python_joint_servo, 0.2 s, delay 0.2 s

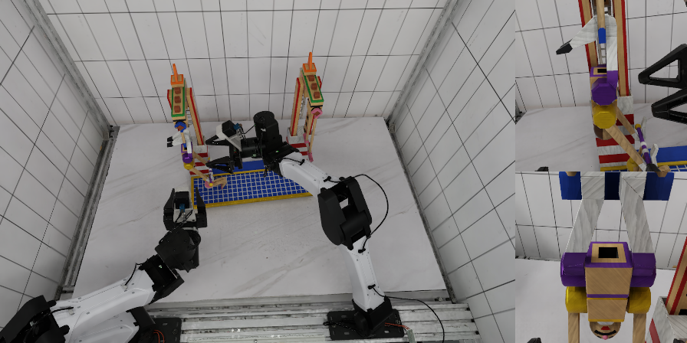R joints 29 131 106 11 -63 -15, 439 116 226, -6 99 -11, 100 6 4, 77. L joints -49 62 23 40 -55 7, 299 171 241, 100 10 1, 10 -99 -10, 53. Camera -99 -2 933, 55 -2 -83, -4 -100 0
right.servo_j([0.514, 2.282, 1.858, 0.187, -1.098, -0.263])
right.gripper.move(0.077)
left.servo_j([-0.847, 1.080, 0.402, 0.696, -0.956, 0.114])
left.gripper.move(0.053)

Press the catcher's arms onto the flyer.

right.servo_j([0.524, 2.338, 1.909, 0.180, -1.106, -0.253])
right.gripper.move(0.078)
left.gripper.move(0.054)
